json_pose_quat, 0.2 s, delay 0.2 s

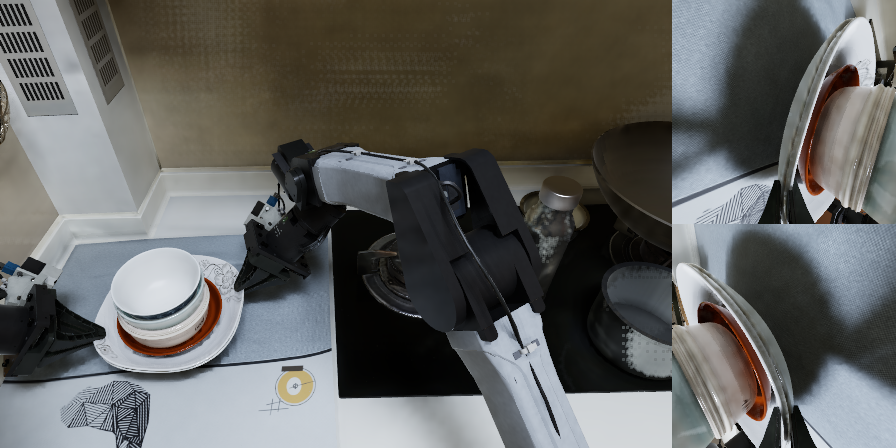R 387 126 60, -20 70 -68, 17 -66 -73, 8. L 305 314 61, 38 -65 -66, 22 -63 75, 7. Camera -64 -11 569, 75 0 -66, -2 -100 -2
{"right": {"position": [0.387, 0.126, 0.060], "rotation": [0.395, -0.909, -0.121, 0.058], "gripper": 0.008}, "left": {"position": [0.305, 0.314, 0.061], "rotation": [0.390, 0.893, 0.180, 0.135], "gripper": 0.007}}

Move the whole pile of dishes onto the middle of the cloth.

{"right": {"position": [0.384, 0.131, 0.032], "rotation": [0.396, -0.908, -0.118, 0.065], "gripper": 0.000}, "left": {"position": [0.300, 0.314, 0.033], "rotation": [0.388, 0.894, 0.185, 0.124], "gripper": 0.000}}
